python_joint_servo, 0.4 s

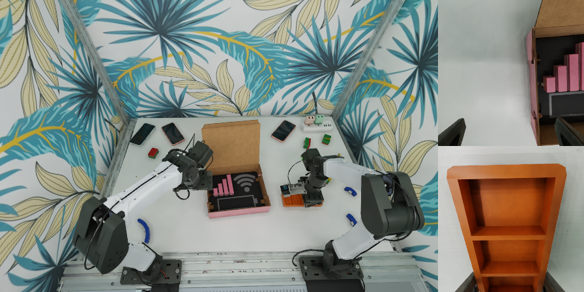R joints 5 92 50 -49 1 -83, 249 -284 25, -2 -1 -100, 100 -2 -2, 58. L joints -34 82 64 -56 -11 -34, 268 161 135, 31 1 -95, 2 -100 0, 91. Camera -128 65 859, 62 0 -78, -2 -100 -2
right.servo_j([0.094, 1.598, 0.877, -0.849, 0.015, -1.454])
right.gripper.move(0.058)
left.servo_j([-0.602, 1.436, 1.121, -0.978, -0.188, -0.594])
left.gripper.move(0.091)

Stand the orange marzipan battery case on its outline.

right.servo_j([0.315, 1.525, 1.112, -1.134, 0.018, -1.259])
right.gripper.move(0.046)
left.servo_j([-0.087, 1.058, 0.937, -1.026, 0.055, 0.117])
